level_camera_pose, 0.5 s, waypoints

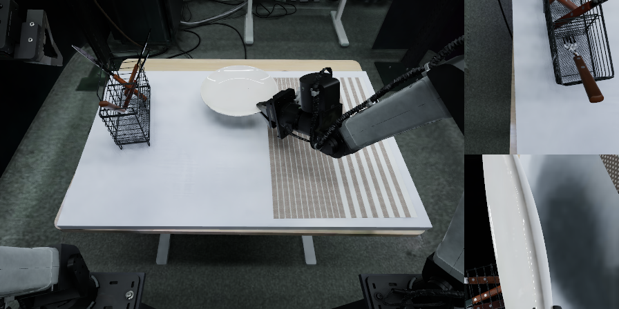R 75 487 484, -59 41 70, 27 91 -31, 6. L -307 246 344, 1 88 47, 100 0 -2, 94. Camera 550, 0 82 57, 100 0 0
R519622371441541570527591469006 L423562336501588547600500498094

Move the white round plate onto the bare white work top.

R499619379447532578517595473000 L423561336
